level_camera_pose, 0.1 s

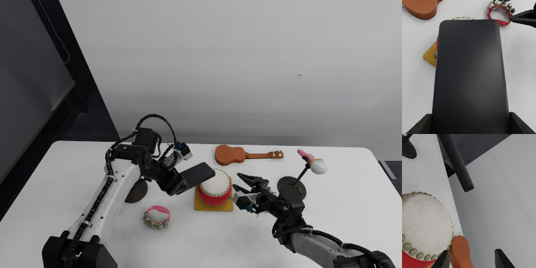R 128 652 370, -73 9 68, 30 -84 44, 44. L -71 622 357, 59 79 17, 54 -24 -81, 75. Camera 840, 0 74 67, 100 0 0
R532663342427509568530416544044 L482656339559579517554476419075

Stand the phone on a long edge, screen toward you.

R525660342413509548512409540045 L482656340559579517555476420034
